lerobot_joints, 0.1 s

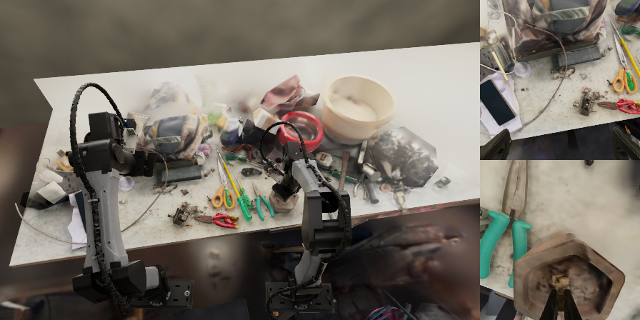R joints 5 100 69 -55 -3 -35, 324 -183 59, 7 6 -100, 65 -76 0, 9. L joints 13 77 98 -83 5 12, 278 270 307, 49 2 -87, 0 -100 -2, 93. Camera -156 -21 972, 57 0 -82, 2 -100 2
{"right_j1.pos": 4.6, "right_j2.pos": 100.0, "right_j3.pos": 69.2, "right_j4.pos": -54.6, "right_j5.pos": -3.5, "right_j6.pos": -35.5, "right_grip.pos": 10, "left_j1.pos": 13.2, "left_j2.pos": 76.8, "left_j3.pos": 98.4, "left_j4.pos": -82.7, "left_j5.pos": 5.3, "left_j6.pos": 12.1, "left_grip.pos": 100}

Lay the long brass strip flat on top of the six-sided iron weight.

{"right_j1.pos": 3.6, "right_j2.pos": 99.3, "right_j3.pos": 67.2, "right_j4.pos": -52.4, "right_j5.pos": -4.7, "right_j6.pos": -37.3, "right_grip.pos": 0, "left_j1.pos": 13.2, "left_j2.pos": 76.8, "left_j3.pos": 98.4, "left_j4.pos": -82.7, "left_j5.pos": 5.3, "left_j6.pos": 12.1, "left_grip.pos": 100}
